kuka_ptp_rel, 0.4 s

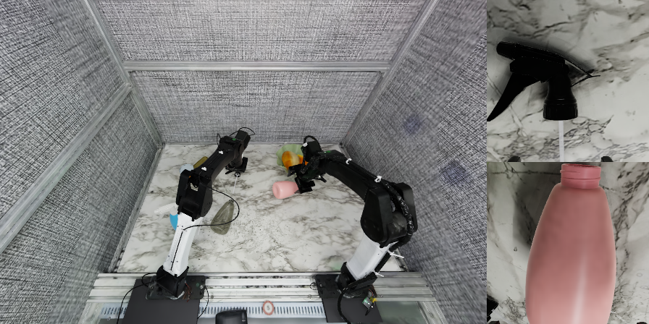R joints 13 107 83 -52 -15 85, 384 -170 104, 18 30 -94, -92 -29 -27, 81. L joints -25 137 127 -65 -4 -13, 483 93 86, 26 -3 -97, -21 -98 -3, 47. Camera -55 65 796, 64 0 -77, -1 -100 0

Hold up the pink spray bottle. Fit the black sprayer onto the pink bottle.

R: PTP_REL {A1 -2.67, A2 3.13, A3 4.11, A4 -2.49, A5 -0.42, A6 -0.34}
R: GRIP(79.6)
L: PTP_REL {A1 -0.35, A2 4.87, A3 8.03, A4 -3.77, A5 -0.82, A6 -1.37}
L: GRIP(46.4)
